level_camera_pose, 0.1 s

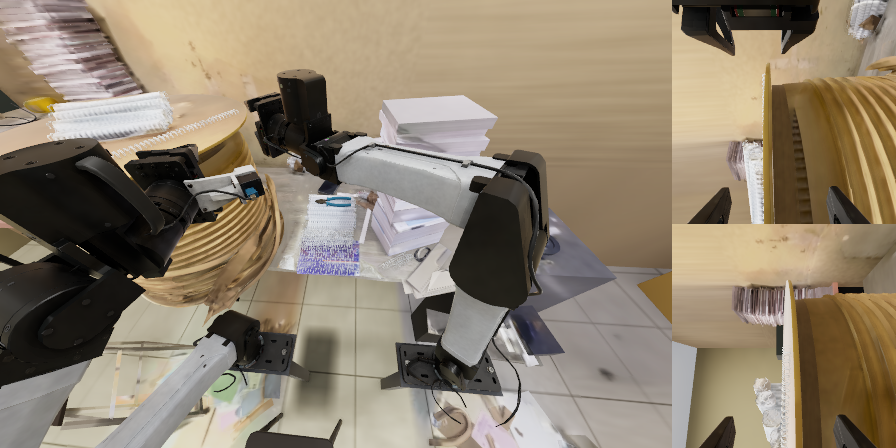R -186 155 459, -74 -1 67, -2 100 0, 60. L -239 170 291, -15 6 99, -3 100 -7, 61. Camera 566, -3 74 67, 100 3 0
R454539365426499567498600500060 L440543323485506599497600493061

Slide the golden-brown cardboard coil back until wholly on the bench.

L440538323485500599500600499060
